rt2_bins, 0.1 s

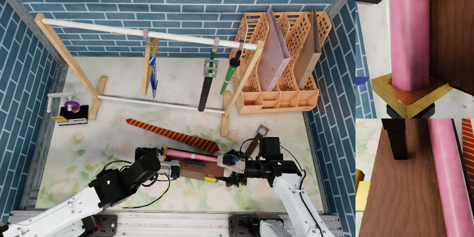R 195 -166 128, 12 82 -56, 99 -15 -1, 68. L 241 62 170, 67 -29 -68, -69 10 -72, 13. Camera 53 -17 922, 38 0 -92, 1 -100 0

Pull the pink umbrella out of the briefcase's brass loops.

0 129 131 131 132 124 130 179 129 141 124 139 127 136 255
